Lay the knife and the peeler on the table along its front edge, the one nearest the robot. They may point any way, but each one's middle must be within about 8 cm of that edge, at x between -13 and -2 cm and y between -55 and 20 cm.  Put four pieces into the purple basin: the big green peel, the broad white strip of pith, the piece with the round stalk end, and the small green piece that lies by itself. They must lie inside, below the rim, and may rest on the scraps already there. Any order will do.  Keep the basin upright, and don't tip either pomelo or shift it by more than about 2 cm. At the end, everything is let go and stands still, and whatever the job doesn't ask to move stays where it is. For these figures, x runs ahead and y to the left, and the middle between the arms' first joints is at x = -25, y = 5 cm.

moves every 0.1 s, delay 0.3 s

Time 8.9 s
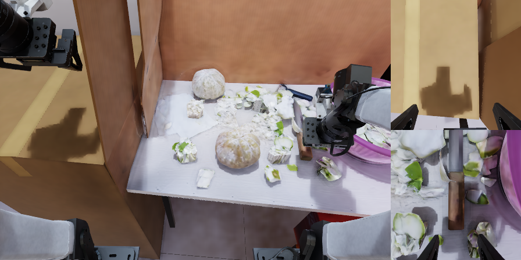C550 R580626343511592537599495485049 L433565343501588548600500498095

R499510497
R499510496
R498509496
R498507497
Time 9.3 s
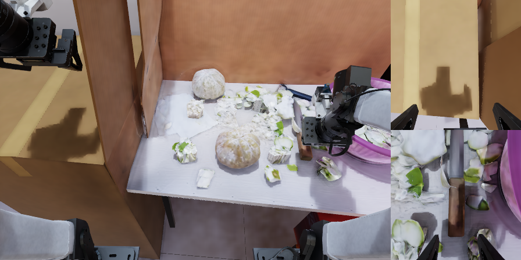C550 R580626345511591541599495486049 L433565343501588548600500498095

R499503498
hold
hold
hold
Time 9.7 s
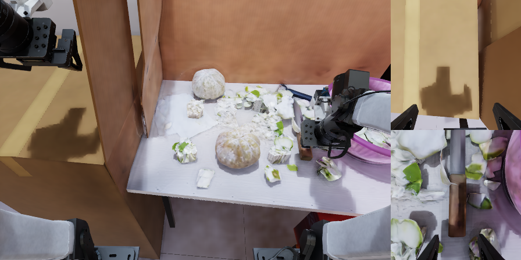C550 R580628344510592539599496486049 L433565343501588548600500498095

R502505507500501499500
R504510514500501498500
R505517515499502497500
R505516513500502496500
R504511512502502496500
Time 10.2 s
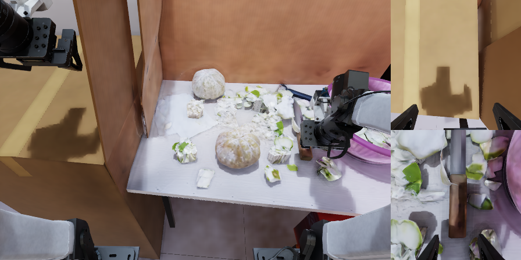C550 R580630345509592539599496486049 L433565343501588548600500498095

R503508509503502496500
R503508506502502496500
R502505505501502497500
R502505505501502497500
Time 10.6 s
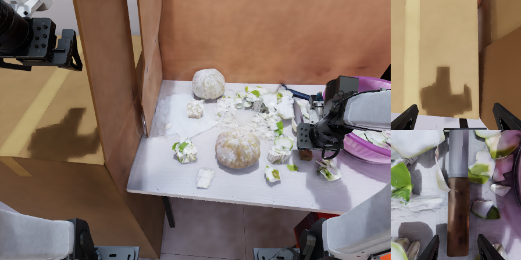C550 R581636347510592537599495486049 L433565343501588548600500498095

R502506504
R501508503
R500509502
R500506502
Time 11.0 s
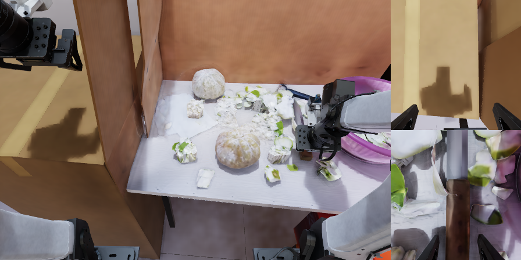C550 R582638348512592538599493485049 L433565343501588548600500498095

R500502502
R501500502
hold
hold
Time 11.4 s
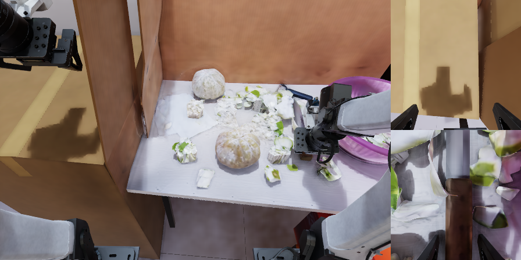C550 R582641348512592538599493485049 L433565343501588548600500498095

R500500501499501499460
R500501500499501499460
R500500500499500499469
R500500500500500500470
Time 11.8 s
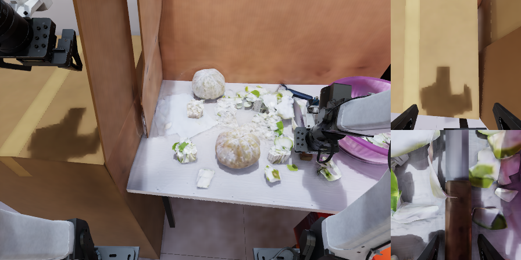C550 R582641349513591539599493484040 L433565343501588548600500498095

R500500500500500500470
hold
hold
hold
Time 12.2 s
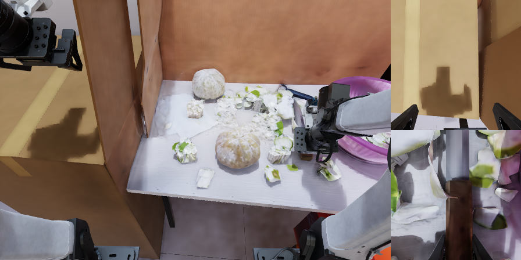C550 R582641349514591538598492484031 L433565343501588548600500498095

hold
R500491499
R499482498
R498466496
R497450495
R497431495
R497420495503500499490
R497414488
R496415480
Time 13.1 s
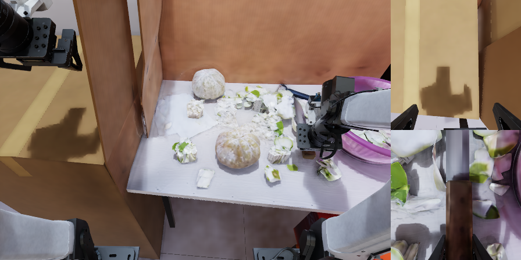C550 R581633347513592536598492484031 L433565343501588548600500498095

R498422471498506501490
R500429465497513501490
R503444461497523501490
R505454460497531501490
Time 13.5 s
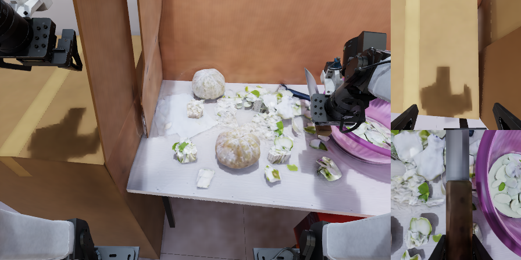C550 R581607347515590541598492483031 L433565343501588548600500498095

R508467458498536501490
R511473458499539500490
R515484457501541499490
R516491459502541498490
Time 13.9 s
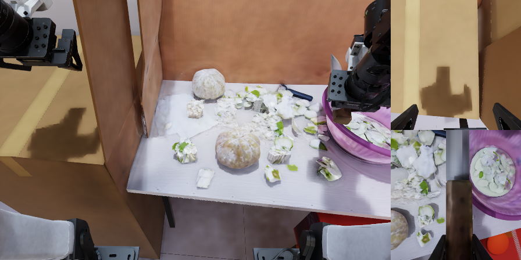C550 R582591339521591534593492464031 L433565343501588548600500498095

R516500462503541497490
R516508465502541497490
R516517467501542497490
R517519470502542496490
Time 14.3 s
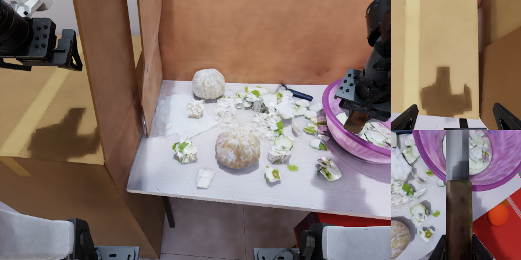C550 R585588329531592522573491433031 L433565343501588548600500498095

R517523474502542496490
R517526476501543496490
R517532478501543496490
R517535479502542495490
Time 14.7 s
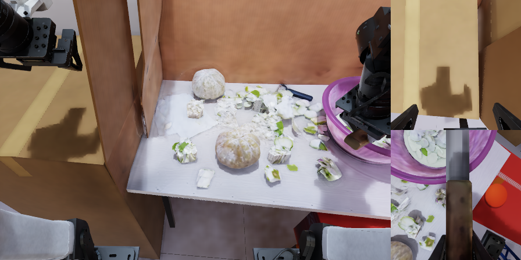C550 R587595321537592508543490410031 L433565343501588548600500498095

R518547479502533495490
R519556480503524494490
R518561484503514494490
R518560492504507494490
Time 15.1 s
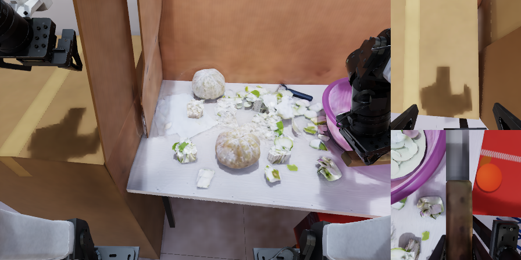C550 R590607315537592491505488401031 L433565343501588548600500498095

R518550501505503494490
R518543505505501494490
R516529508505500494490
R514521507504499494490
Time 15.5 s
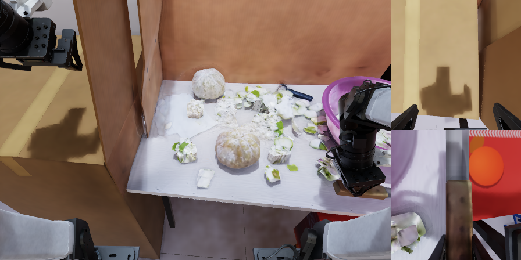C550 R593629308535592483489486402031 L433565343501588548600500498095

R512509504502499495490
R510502501501499495490
R506499498499499497520
R504499495498499498520
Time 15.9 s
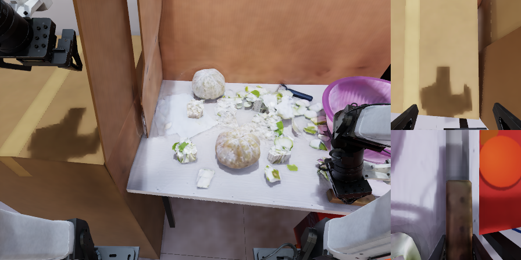C550 R595640309537592486487490401031 L433565343501588548600500498095

R504499493497500498518
R503499492497500499500
R502499492497500499500
R501499493
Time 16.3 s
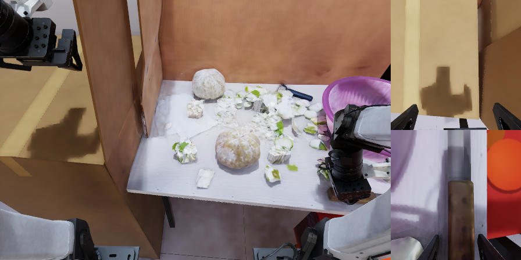C550 R596641311539592489487493401049 L433565343501588548600500498095

R500499496
R500499497
hold
hold
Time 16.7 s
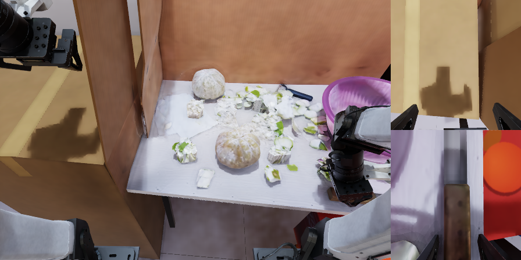C550 R597641310540591487487492401050 L433565343501588548600500498095

hold
hold
hold
hold
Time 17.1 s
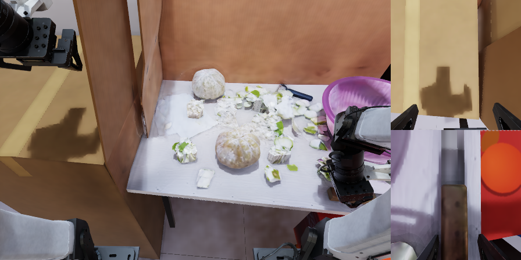C550 R597641309540591486487490401050 L433565343501588548600500498095

R499489501
R498479501
R495466504500496500500
R493458509501493500500
R488462512501482502500
R484471511500473503500
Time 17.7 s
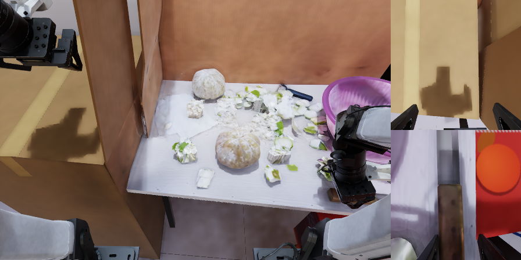C550 R597638308540591486488490401050 L433565343501588548600500498095

R482481511499466505500
R481486514499463506500
R480491516499461507500
R478494517499459508500
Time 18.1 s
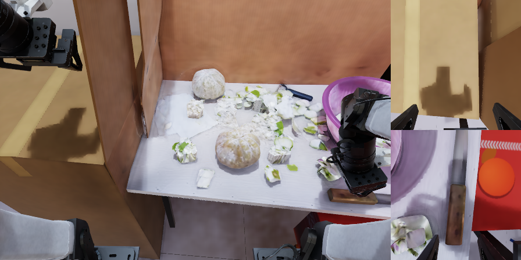C550 R595626310542590495503493400050 L433565343501588548600500498095

R477496517498458508500
R477497518499458508500
R477497519499458508500
R476497520499457508500
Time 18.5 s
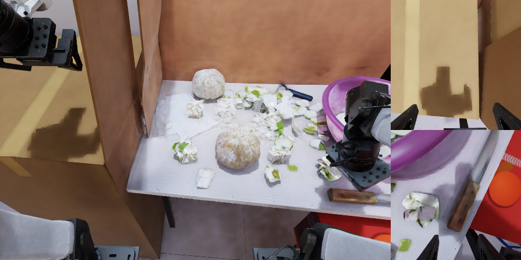C550 R591622312539592506533493406050 L433565343501588548600500498095

R477498520500458508500
R477496521500458507500
R477495523501458507500
R477494524502458507500
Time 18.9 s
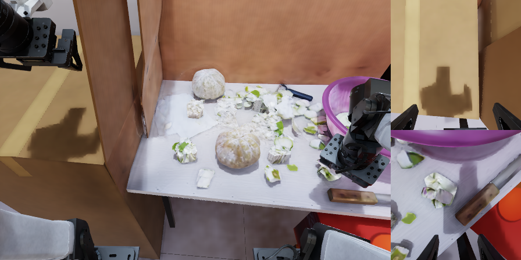C550 R586621316527595517570493429050 L433565343501588548600500498095

R477494527502458507500
R477495528502458507500
R476499529501458507500
R474502529501458507500
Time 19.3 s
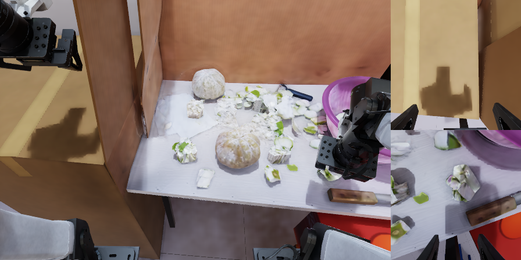C550 R580622318515597521592495460050 L433565343501588548600500498095

R473513531502468506500
R472521533504477505500
R478524530506487504500
R484525524507493504500
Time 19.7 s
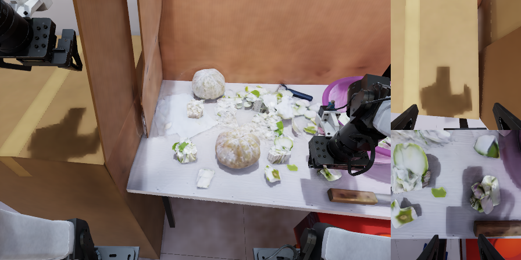C550 R576624323502598518600499496050 L433565343501588548600500498095

R490515519507497504500
R492505519507498504500
R492500518506498504500
R491500514505498505500
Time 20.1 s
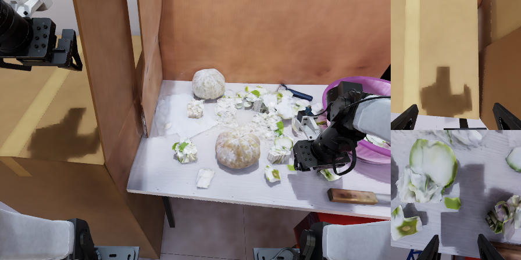C550 R571632326499599517600499509050 L433565343501588548600500498095

R490500512504497505500
R490500512504497505500
R492500510503498504500
R494499507502499503500
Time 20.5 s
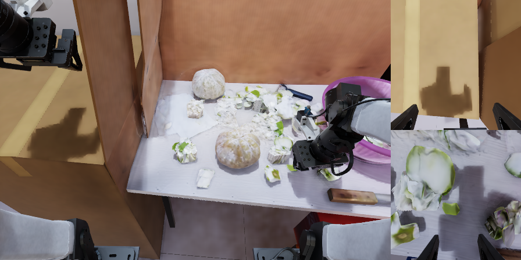C550 R571633328499598520600499509050 L433565343501588548600500498095

R497498505
R499498503
R501498502
R501498502
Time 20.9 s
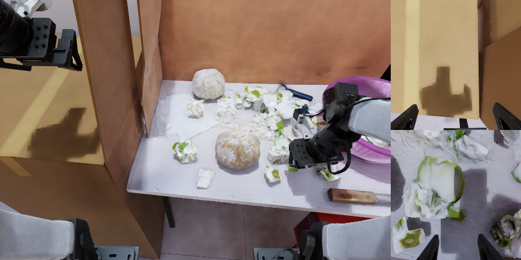C550 R569633330495597522599502511050 L433565343501588548600500498095

R501498501
R501498501
hold
hold
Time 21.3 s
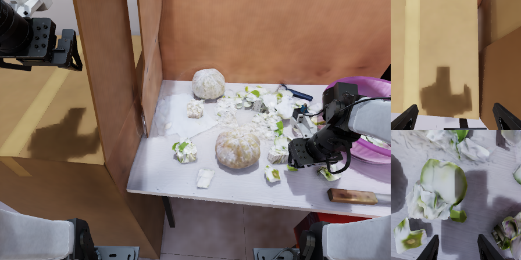C550 R569633331494597523599503512050 L433565343501588548600500498095

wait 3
R500507501500497499500
R499513504500494500500
R499519505500492500500
R499521504500491500500
R498520503500491500500
R498516500500493500500
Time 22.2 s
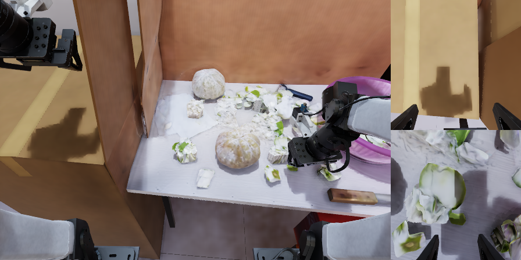C550 R569634332494597523599503513050 L433565343501588548600500498095

R498514499500495500500
R498514497500496500500
R497515496
R497514495
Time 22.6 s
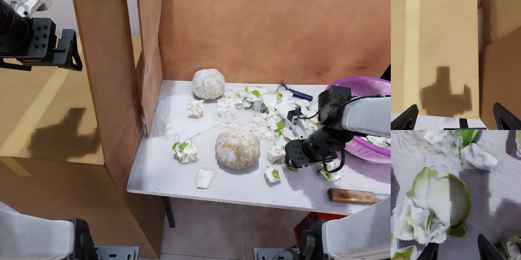C550 R569638334494597522598502519050 L433565343501588548600500498095

R497514495
R497514496
R497512495
R497510494
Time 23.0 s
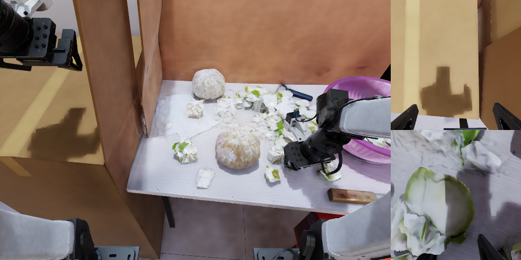C550 R569640335494597522598502520050 L433565343501588548600500498095

R497507494500498501495
R497507494499498501495
R497507493499498501492
R497506494499498501492
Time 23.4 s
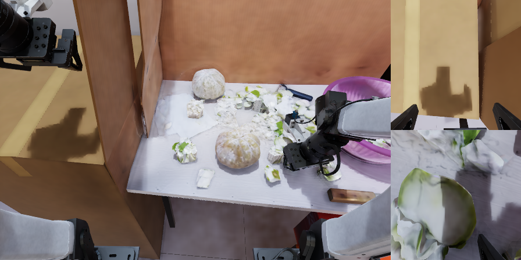C550 R569642335494597523598502520049 L433565343501588548600500498095

R497506494499499501492
R499503497500499501492
R500502498500500500492
R501502498500500499492
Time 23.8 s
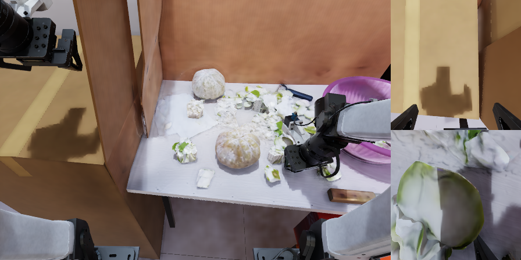C550 R569643334493597522598502521039 L433565343501588548600500498095

R502502498499500499492
R502502497499501499492
R502502497499501499492
R502502497499501499495
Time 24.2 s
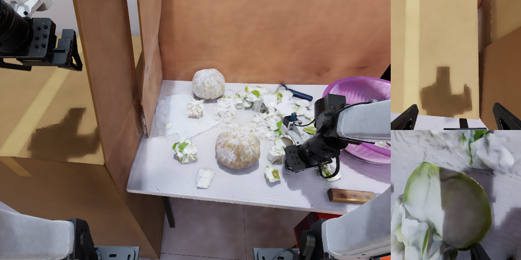C550 R568643334491597523597503522028 L433565343501588548600500498095

R502502497499501499495
R502502497499501499506
R502502497
R502502497
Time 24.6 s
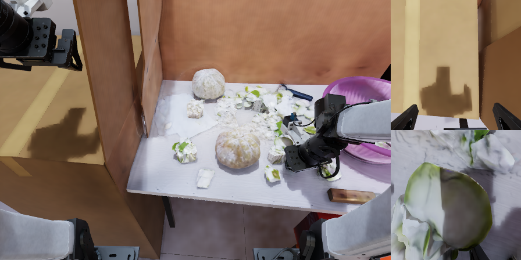C550 R568643334491597523597503522027 L433565343501588548600500498095

R502502497
R502502497
R502502497
R502502497
R502502497
R501491497
R500480498500500500500
R501463497500501500500
R503447500502502499500
R509432503502504499500
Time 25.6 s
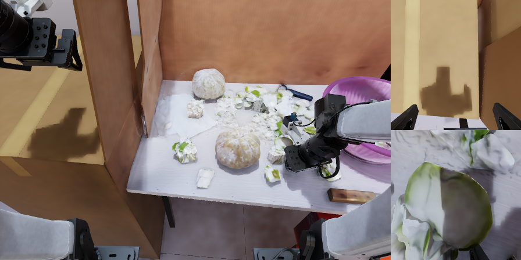C550 R568643334491597523597504522027 L433565343501588548600500498095

R512427500500506500500
R523429500498507501500
R532433499496508501500
R544448505496508502500
